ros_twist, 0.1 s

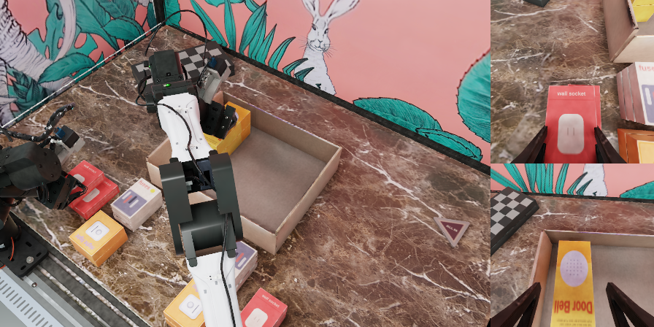R 448 112 116, 74 5 -67, 7 -100 1, 82. L 153 255 66, 65 6 -76, 4 -100 -4, 52. Camera -98 -377 813, 52 39 -76, 60 -80 0

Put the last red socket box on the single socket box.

right_twist: {linear: {x: 0.000, y: 0.003, z: -0.058}, angular: {x: 0.00, y: 0.00, z: 0.00}}
right_gripper: {position: 0.082}
left_twist: {linear: {x: 0.011, y: -0.003, z: -0.045}, angular: {x: 0.00, y: 0.00, z: 0.00}}
left_gripper: {position: 0.045}
